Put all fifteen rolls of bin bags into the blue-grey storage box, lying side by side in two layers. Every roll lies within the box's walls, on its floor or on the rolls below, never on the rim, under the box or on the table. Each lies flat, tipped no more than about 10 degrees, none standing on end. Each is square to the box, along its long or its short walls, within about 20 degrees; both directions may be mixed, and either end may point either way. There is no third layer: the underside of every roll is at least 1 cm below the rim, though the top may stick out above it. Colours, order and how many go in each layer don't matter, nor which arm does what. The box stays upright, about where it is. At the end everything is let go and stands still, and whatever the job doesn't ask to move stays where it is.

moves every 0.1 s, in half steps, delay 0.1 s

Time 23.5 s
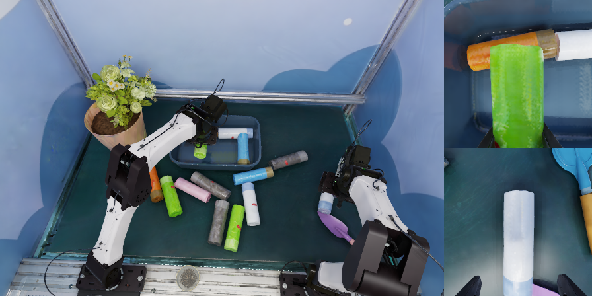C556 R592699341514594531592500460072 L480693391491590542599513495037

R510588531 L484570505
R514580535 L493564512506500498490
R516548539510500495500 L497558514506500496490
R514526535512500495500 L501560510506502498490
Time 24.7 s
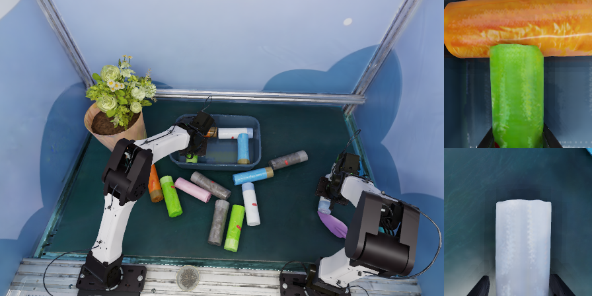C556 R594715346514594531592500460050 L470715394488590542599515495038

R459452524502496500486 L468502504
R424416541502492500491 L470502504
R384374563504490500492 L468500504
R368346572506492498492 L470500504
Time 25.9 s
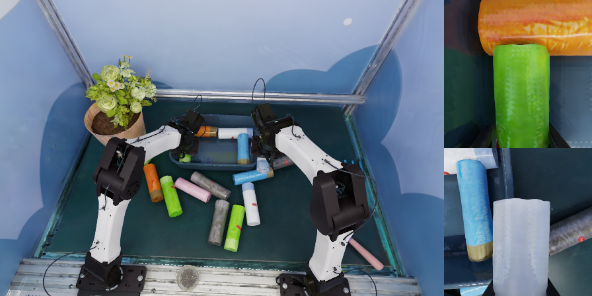C556 R532691375502594533599502488036 L462714395487590541599516496047

R376496569502496494490 L508344363505476484500
R385502561500496494490 L504370327503470482500
R422500541500498492490 L501436306497464480500
R455498523498502492490 L494480304493460480500
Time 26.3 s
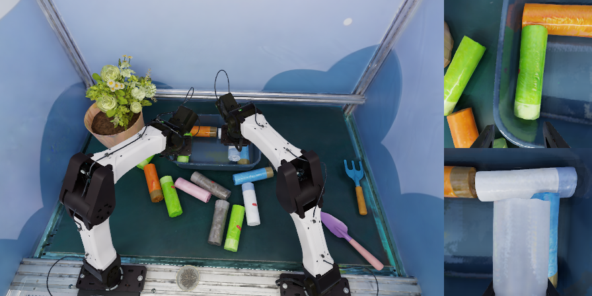C556 R508692389498594535600504496036 L458691377487589544599511507047

R494494504497504490490 L491524314495458480507
R510490499498506492490 L492542326499456480507
R518492497500506492490 L496546362501462482522
R514490501502506494490 L504540398505466482518
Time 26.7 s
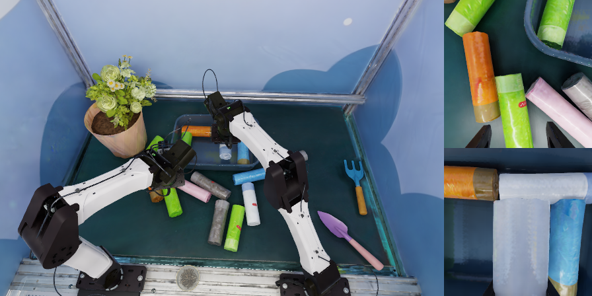C556 R502693390498594533600503498036 L454694347484590539597508522058

R512490505504506494490 L513520445505474484509
R512490507504508496490 L516506471505482486500
R510492507504506496490 L521494489505488488500
R506496504 L521494491503494490500
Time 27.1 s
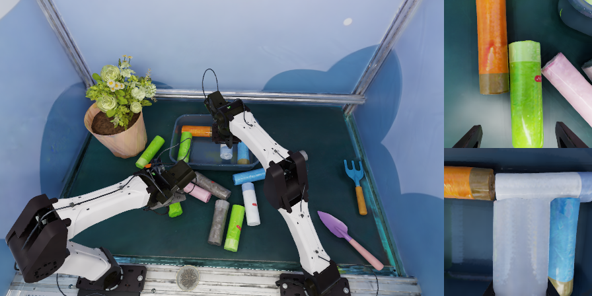C556 R503692390500594533600501497036 L452699338483590539594504534071

R504500502 L519494489502498492500
L519496487500500494500
L517496485
L515496487
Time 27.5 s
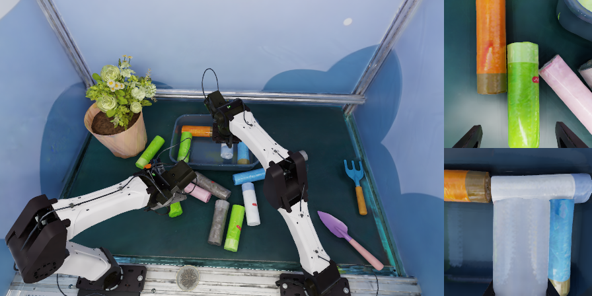C556 R504692390502594534600500495036 L453699338483590540594502535071

L510496493
L506496496
L504498498
L504498498
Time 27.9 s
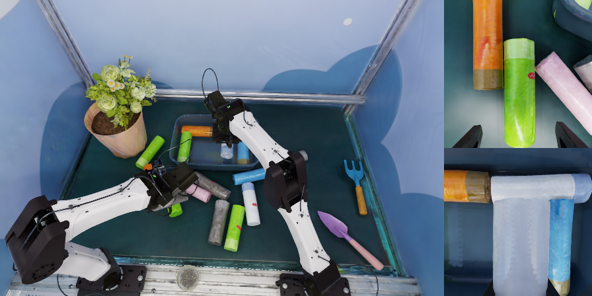C556 R504692390502594534600500495036 L454698338485590541593500536071

L504498498
L504498498
L504498500
L504496502
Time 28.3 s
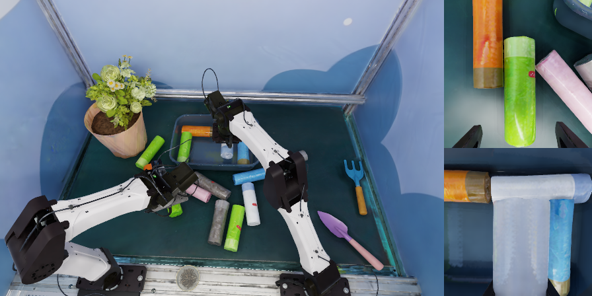C556 R504692390502594534600500495036 L454698337485590540593500536071

L502496502
hold
hold
hold
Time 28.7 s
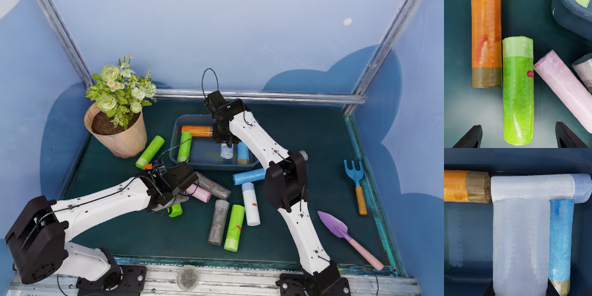C556 R504692390502594534600500495036 L455698337485591540593499535071

R500508502 L496510502500500500494
R502518502 L492520502500500500494
R502546504500502502490 L486550509500500500493
R504572502 L481580513
R504582502 L481594521
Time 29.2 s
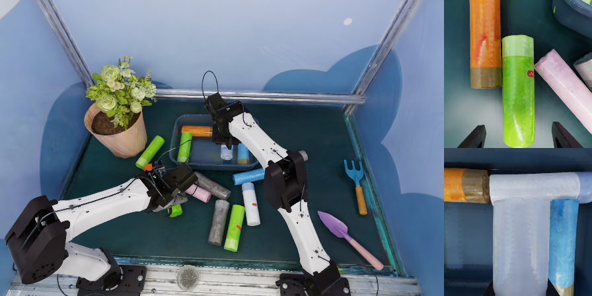C556 R504697390502594533600499495036 L454701337486591540594499535063

R499574510506502504490 L488594527
R497560516508502506490 L497568524
R495554516510502505490 L501544520
R497540514508502506490 L499526512
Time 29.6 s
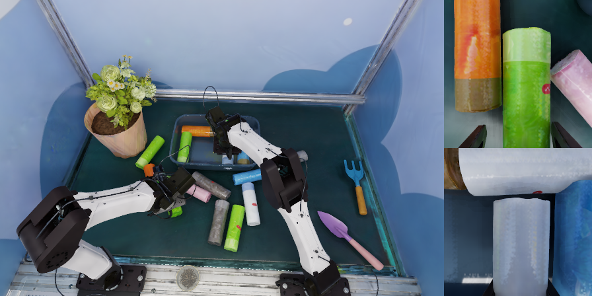C556 R504710389503595532600498495036 L452712340485591539593500536063

R502532508504502504490 L496522506
R508518506 L490524501
R514514503 L488524497
R516514499 L486524495496498504493
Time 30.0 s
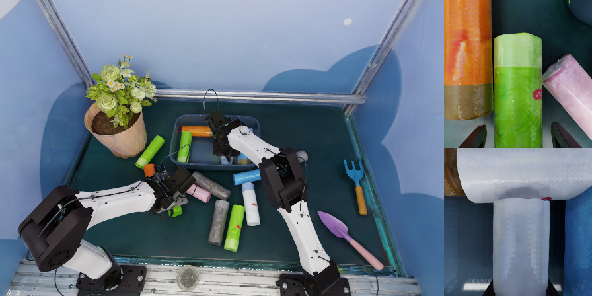C556 R504713390501594534600500495036 L453712341487590541594497535063

R514510499 L486524495496498504493
R510506499 L488516495496498504468
R508506498 L494502498498500502472
R508506496 L492460496498500504485
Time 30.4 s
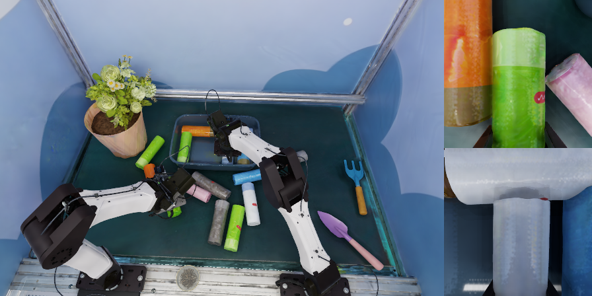C556 R504714391502594535600500494036 L453714341487590541594498535042

R508506496 L492422496498500504488
R508502496498500500514 L503380514500504502489
R508500496498500500511 L516350535504508500489
R508468496498500500507 L536368574502518500490
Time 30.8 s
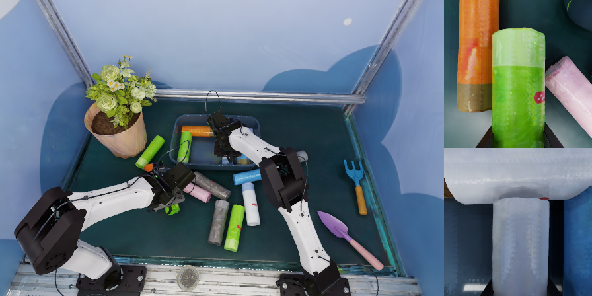C556 R505715391502594534600500494043 L453704342486591540594499535039

R502434498 L548400599498528504490
R510390495502506500500 L559448623496538508490
R520352495504514502500 L570482634495544510490
R565354484506544502500 L578496638496548506490
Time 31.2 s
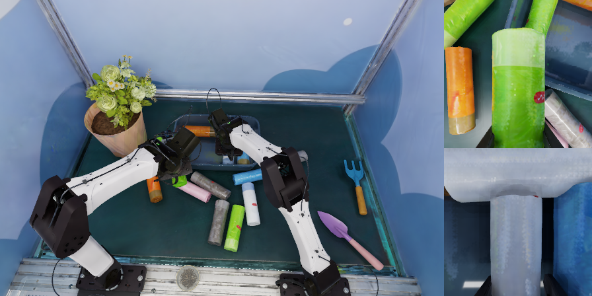C556 R506710390503595532600500493047 L462690361491590542597498524039

R610376469508572500500 L585492643500550502490
R656424455506600496500 L575492624502544500490
R679464447504618494500 L566494604502538500490
R683498447504626492508 L544494560502528500490
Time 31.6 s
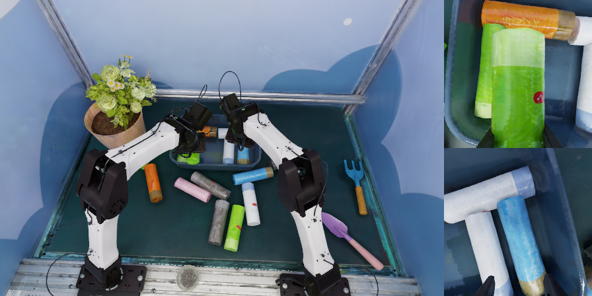C556 R522693388512593534592503460047 L474692384499591542600500504039

R679512449505628490508 L528490532500520500490
R652518457507612490522 L513486509500512500490
R626520463509596489518 L511480509504506498490
R578508471508564492509 L507482510
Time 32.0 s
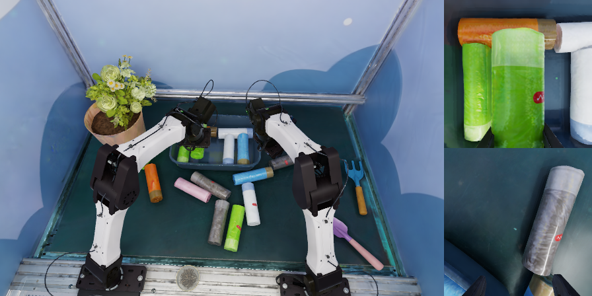C556 R549698382532593520553500415067 L478694388502592540600501494039

R543498479508540492500 L507484510
R517488489506520494500 L507484510
R509486489504510494500 L507484510
R506484492502506494500 L507484510
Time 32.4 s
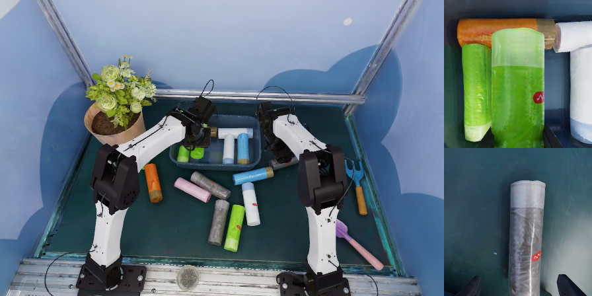C556 R556701380537592514534501406072 L478694388502592540600501493039

R504484492502502492500 L504486508
R504482494502502492500 L504488506
R504482494500502492500 L502492504
R504484494 L502494504
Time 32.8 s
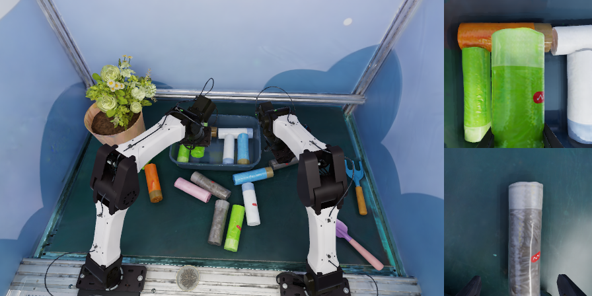C556 R556701379538591514532502405072 L478692389503591541600500493039

R502484496 L502496502
R498486500
R496490502
R496494502
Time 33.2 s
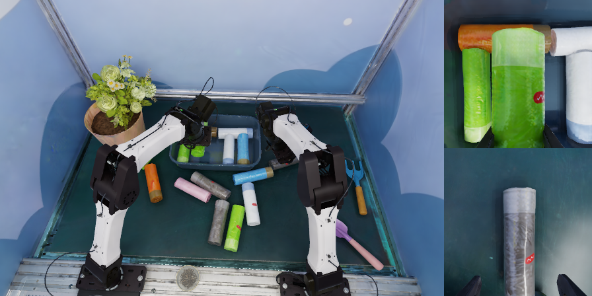C556 R558699378540591513531500405072 L479692389503591541600500493039

R496496502
R498498502
hold
hold
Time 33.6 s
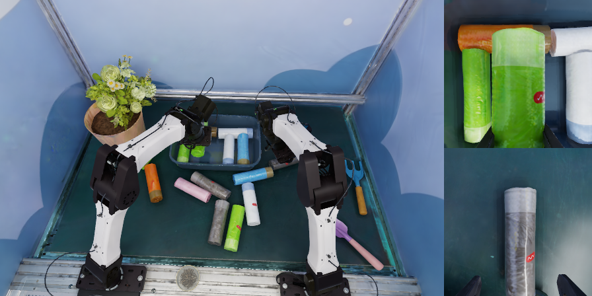C556 R557699378540590513531500405072 L479692389503591542600500493039

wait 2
R504510502 L500508500
R510520503 L500516498
R524550507 L502544498500498500490
R537580508 L500574494
R541596510 L500596492
R541596516 L502602496
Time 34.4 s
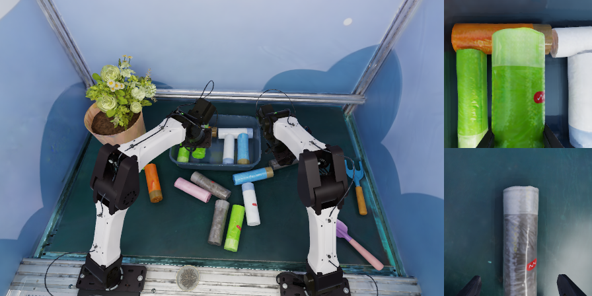C556 R559704379540590514531501405072 L479697390504590542600499493039

R529582516 L506598502
R519572511 L506598502
R510560503494496500500 L504578498
R510552497492496500500 L502558496
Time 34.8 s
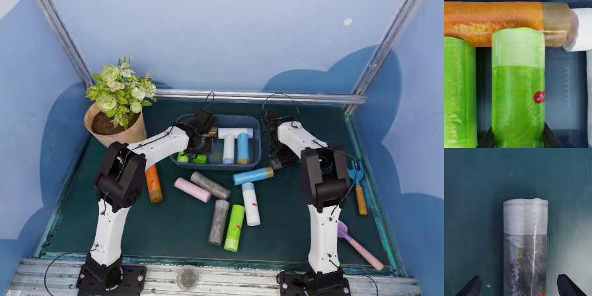C556 R563709382540590517531505405072 L479709390504590543600499493039

R510550491490498501500 L502536494
R511546489490500501500 L500530492
R511546487490500499484 L497532488494496504490
R511548487488500499484 L495532486494496504490
